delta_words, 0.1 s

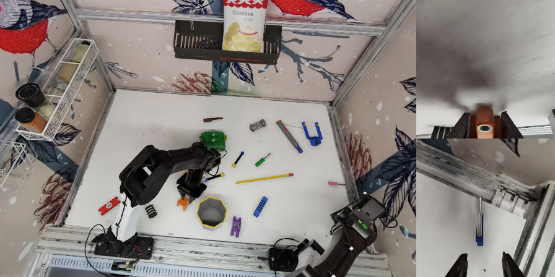R 498 852 169, 46 87 16, 34 -1 -94, 34. L -71 917 288, -25 90 -36, 83 0 -56, 31. Camera 935, 1 85 53, 100 -1 0

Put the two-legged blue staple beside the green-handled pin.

R right 12 down 11 away 10 tipaway 2 tipright 2 close 1 L open 1
